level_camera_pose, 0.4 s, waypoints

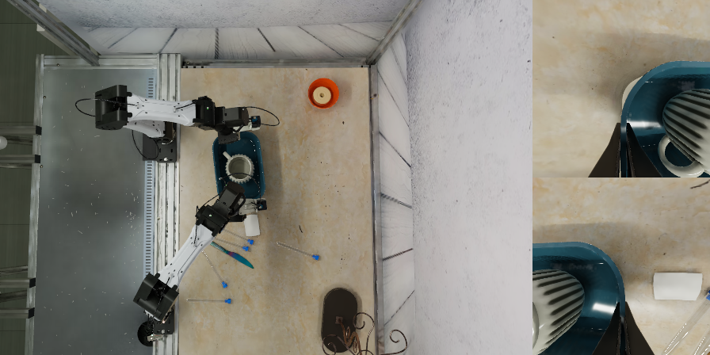R -78 1237 -7, 36 91 19, 11 16 -98, 4. L -105 1235 227, 30 95 -10, 14 -15 -98, 4. Camera 1311, 0 100 6, 100 0 0
R480809248536591519511516402004 L474809307530595490514485402004

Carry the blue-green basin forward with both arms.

R495789242540590518510515402000 L489790301534593488513483402000
